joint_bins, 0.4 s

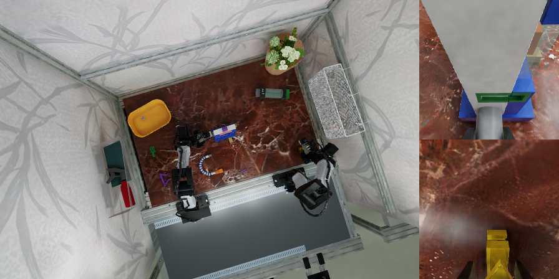R joints -60 70 28 -44 -14 -72, 120 -430 22, 24 6 -97, 23 -97 -1, 35. L joints -10 121 67 -17 59 67, 373 95 42, 2 -87 -50, -100 -3 1, 22. Camera 285 116 1378, 5 -1 -100, -27 -96 0

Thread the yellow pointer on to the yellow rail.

128 127 128 127 128 128 97 128 128 128 128 128 128 29
